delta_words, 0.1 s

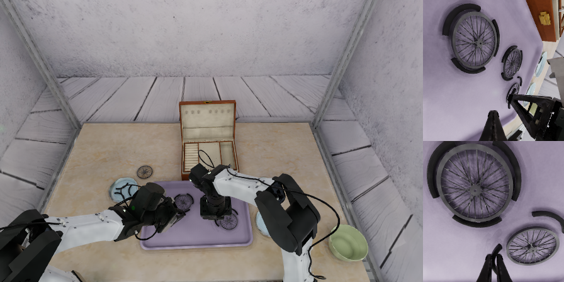R 22 837 374, 1 100 -2, 100 -1 3, 7. L -92 806 374, 62 69 37, 59 -72 36, 0. Camera 869, 1 75 66, 100 -1 0

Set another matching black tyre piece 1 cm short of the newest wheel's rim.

R left 2 up 2 near 1 tipaway 1 cw 1 close 5 L right 0
